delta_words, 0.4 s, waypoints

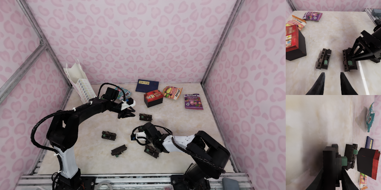R 8 839 406, -32 69 65, -6 -70 71, 30. L -69 752 484, 84 54 0, 1 -2 -100, 31. Camera 880, -1 76 65, 100 1 0

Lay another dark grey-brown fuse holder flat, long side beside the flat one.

R left 5 up 11 away 6 tipaway 3 cw 1 tipleft 2 close 30 L right 0 open 1
